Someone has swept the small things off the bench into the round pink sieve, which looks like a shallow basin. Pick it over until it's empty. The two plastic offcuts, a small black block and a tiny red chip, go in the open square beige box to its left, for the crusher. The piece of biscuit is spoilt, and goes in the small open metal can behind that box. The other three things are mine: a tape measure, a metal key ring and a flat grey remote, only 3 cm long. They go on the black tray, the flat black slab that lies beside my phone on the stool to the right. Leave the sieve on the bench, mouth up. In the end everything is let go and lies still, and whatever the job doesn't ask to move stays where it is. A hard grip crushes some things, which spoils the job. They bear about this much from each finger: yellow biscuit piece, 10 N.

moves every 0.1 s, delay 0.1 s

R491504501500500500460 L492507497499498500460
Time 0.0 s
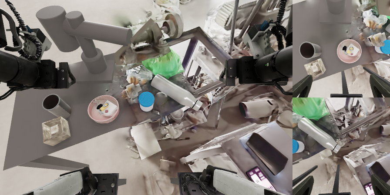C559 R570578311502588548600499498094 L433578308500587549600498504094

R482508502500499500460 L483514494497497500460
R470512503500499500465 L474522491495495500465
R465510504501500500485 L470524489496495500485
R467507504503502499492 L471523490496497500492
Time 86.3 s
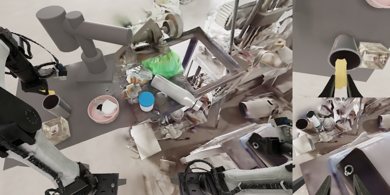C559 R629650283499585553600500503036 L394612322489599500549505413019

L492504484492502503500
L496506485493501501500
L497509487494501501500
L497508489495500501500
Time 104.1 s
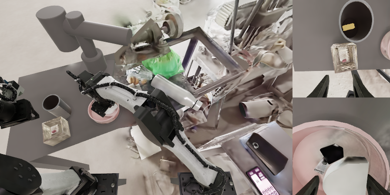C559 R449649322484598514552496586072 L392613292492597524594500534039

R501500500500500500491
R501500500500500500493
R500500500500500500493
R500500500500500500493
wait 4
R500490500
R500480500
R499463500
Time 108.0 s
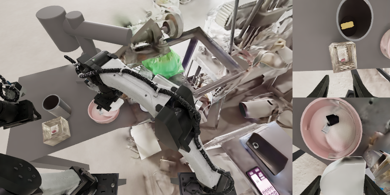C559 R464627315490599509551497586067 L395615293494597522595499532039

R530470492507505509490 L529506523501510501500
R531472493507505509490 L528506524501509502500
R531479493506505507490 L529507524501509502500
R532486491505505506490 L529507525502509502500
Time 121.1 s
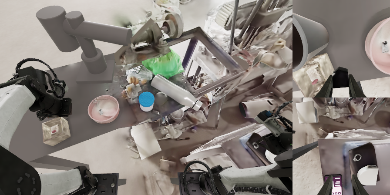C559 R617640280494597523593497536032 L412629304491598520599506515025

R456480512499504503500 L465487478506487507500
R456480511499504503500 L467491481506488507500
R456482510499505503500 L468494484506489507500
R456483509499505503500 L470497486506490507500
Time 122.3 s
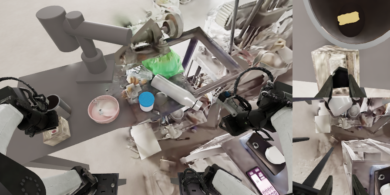C559 R576628293489597524592501540032 L398636293480596519592511537025

R462491505499508501500 L493491501503500503500
R463492506500509500500 L494491501503501503500
R463492507500509500500 L496492501503501503500
R464492508501509500500 L498493502502501502500
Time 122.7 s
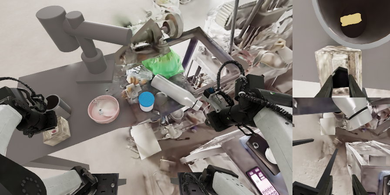C559 R562626295487597522591503540032 L397634293479596521592512538025

R465492511502509499500 L499497501
R465491513503510499500
R466491516505509499500
R466490521506510500500
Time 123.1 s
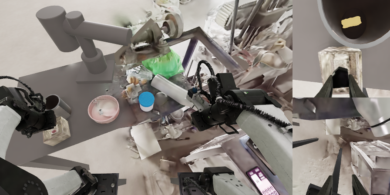C559 R548626294486597518591505541032 L396633293477595522592513537025

R465489525508510500500
R464487527509509500500
R461486529510509501500
R459486530511508502500
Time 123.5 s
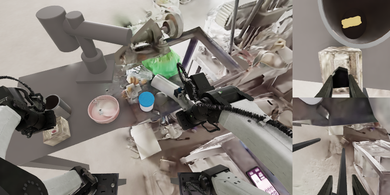C559 R536628296488598517592505539032 L396633293477595522592513537025

R459487529511508502500
R458487529511508502500
R456486529511508503500
R456486529511507503500
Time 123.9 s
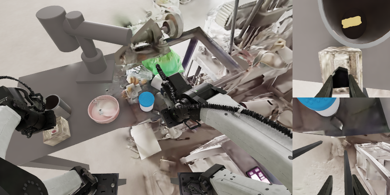C559 R523629298488598518592504539032 L396633293477595522592513537025

R455486529511507504500
R454487528511507504500
R454487528510506504500
R452487527510506504500
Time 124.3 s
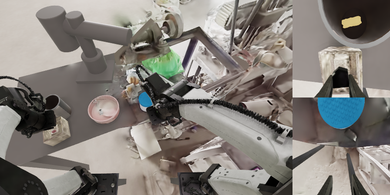C559 R510630302488597521593503538032 L396633293477595522592513537025

R451487527510506504500
R452487526510506504500
R451488525510505504500
R451488525510505505500
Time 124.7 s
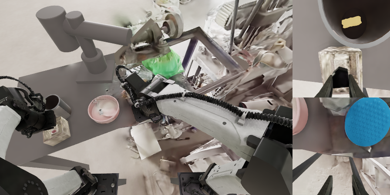C559 R496631305488597523593503537032 L396633293477595522592513537025

R451488524510505505500
R451488524510505505500
R450488524509505504500
R451488523509505504500
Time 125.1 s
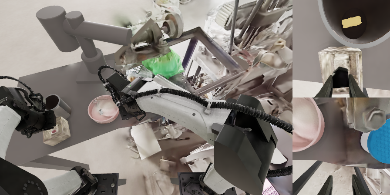C559 R482631308486596525593503537032 L396633293477595522592513537025

R451489521508504504500
R453491519508504503500
R455492518507504502500
R456493516506504502500
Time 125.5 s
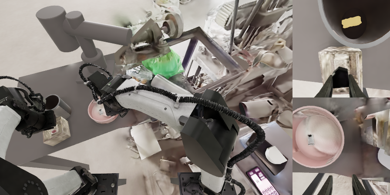C559 R467631313483594529593505537032 L396633293477595522592513537025

R457494515506504501500
R458494514506504501500
R462497513506504501500
R469500511505504500500
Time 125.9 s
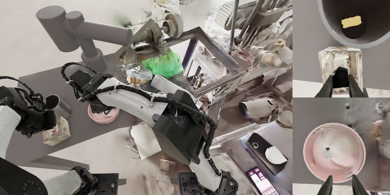C559 R452632316481593531592507537032 L396633293477595522592513537025

R475501509504504499500
R479500509504504499500
R485498507505504500500
R492501505504504500500
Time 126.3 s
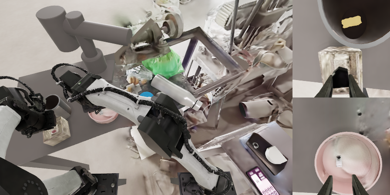C559 R444634318480593532593507537032 L396633293477595522592513537025

R495502504504504500500
R495504505505503500500
R495507505505503500500
R495509505505503500500
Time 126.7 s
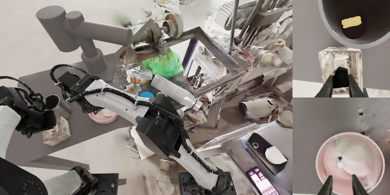C559 R443635318481593532593507536032 L396633293477595522592513537025

R494511505505503500500
R493508506505503501500
R493505506505503501500
R493504506505503501500
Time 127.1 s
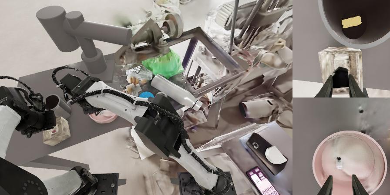C559 R444637318482593532593506536032 L396633293477595522592513537025

R494503506505503501500
R494503505505503500500
R494503505504503500500
R495502504504502500500
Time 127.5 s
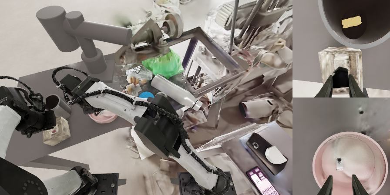C559 R443638318482593533593505536032 L396633293477595522592513537025

R496498504503501501500
R496493505503501502500
R497493504
R498494502
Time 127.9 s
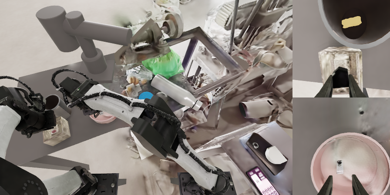C559 R443640319483592535594504535032 L396633293477595522592513537025

R498494501
R498494501
R498495501
R499497500
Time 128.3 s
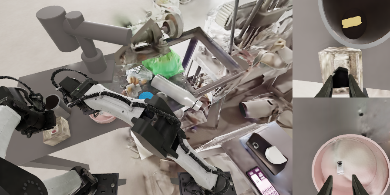C559 R442639319483592536594504534032 L396633293477595522592513537025

hold
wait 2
R499504499498498497500 L498505500
R497509498496496494500 L496511500
R498516497495496493500 L496515500
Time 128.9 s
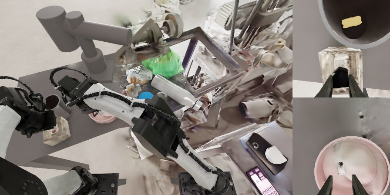C559 R441637320481591537594505534032 L396634293478595522592513537025

R504527493494497491500 L498518500
R510534490494497491500 L501518498
R508531491495497493500 L503516497
R506527492496497495500 L502513498
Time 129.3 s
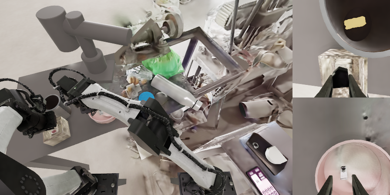C559 R440641321484592535594503535032 L395637293477595522591513538025

R504526493497497496500 L502510498
R503525494497497497500 L503510497
R503524494498497497500 L504509496
R502522495498497497500 L505509495
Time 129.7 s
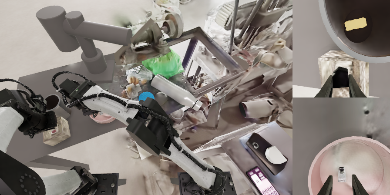C559 R440645320485593535594502535032 L394637294476594523591514538025

R502521495498497498500 L505509495
R502520495498497498500 L505509495
R503520494498497497500 L504507496
R503515494498498497500 L501503499
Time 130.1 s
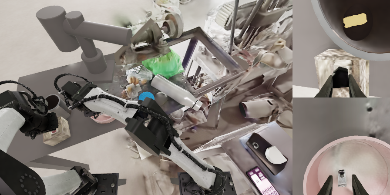C559 R440648320485593535594502535032 L395639293477595522592513538025

R502513495498498498500
R503513494497498497500
R503513494497498497500
R504513494497498497500
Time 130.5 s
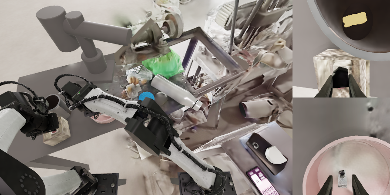C559 R440648320485593535594502535032 L395639293477595522592514537025

R503513494497498497500
R503512495498498497500
R502510495498498498500
R502505497
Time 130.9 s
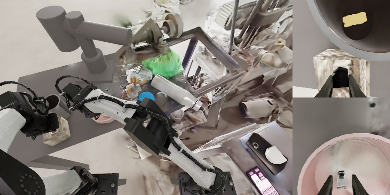C559 R441650319487593534593500536032 L395639293477595522592514537025

hold
hold
hold
R499499500500500501479 L501500500500500500514
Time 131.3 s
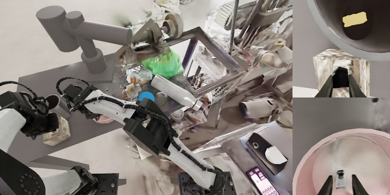C559 R441651319487594533593500537032 L395639293477595522592514537025

R499499500500500501479 L501500500500500500509
R501499500500500500489
R502499500
R502499500
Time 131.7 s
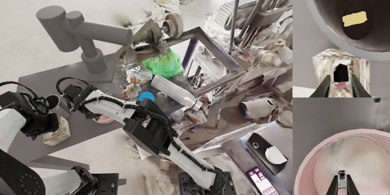C559 R441651319486594532593501537015 L395640293477595522592514537035

R502499500
R502499500500501500506
R502499500
R502499500
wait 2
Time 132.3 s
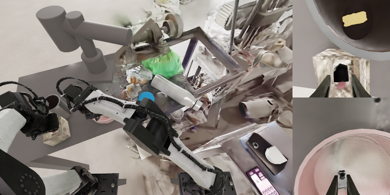C559 R441651319486593533593501537014 L395640293477595522592514537035

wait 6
R501489501 L500495499
R501478501 L500491499
R501463502 L500485500
R499449503 L500478500
R495450506502500503500 L499476501
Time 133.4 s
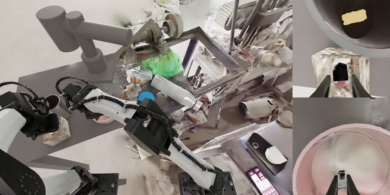C559 R442647318489594531593499537014 L396639292478595521592513537035

R508459501 L502473504
R522469496 L507473505
R530467494 L510472505
R532453497502500503500 L511473506
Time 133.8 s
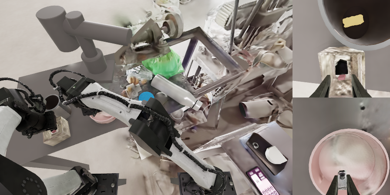C559 R445640317490595530593498537014 L396634293478595522592513537035

R531447499503499506500 L510476504
R530451499504499507500 L508479502
R529462499504498507500 L505483501
R530473499503498506500 L502485501
